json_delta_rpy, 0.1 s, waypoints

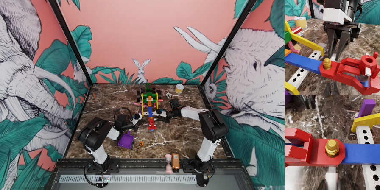R 312 -58 56, -1 80 -60, 100 3 3, 16. L 275 46 97, 37 -91 -20, -93 -38 -3, 1. Camera -118 71 880, 63 -2 -77, 0 -100 2

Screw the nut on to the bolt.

{"right": {"position": {"x": -1.0, "y": -1.0, "z": -2.3}, "rotation": {"roll": 7.9, "pitch": 0.5, "yaw": 0.4}, "grip": 0.16}, "left": {"position": {"x": 0.1, "y": 0.5, "z": -0.2}, "rotation": {"roll": -0.1, "pitch": 0.1, "yaw": 0.3}}}
